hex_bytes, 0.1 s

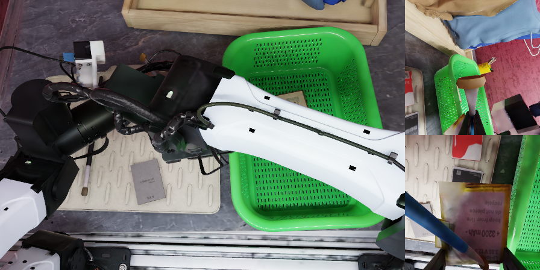R -52 568 195, 0 98 19, 99 -2 14, 61. L -122 522 282, 78 18 59, 36 -91 -20, 5. Camera 705, -8 94 34, 100 8 0

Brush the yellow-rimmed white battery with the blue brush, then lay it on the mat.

8008008008008008007B6800800800800800800FFF
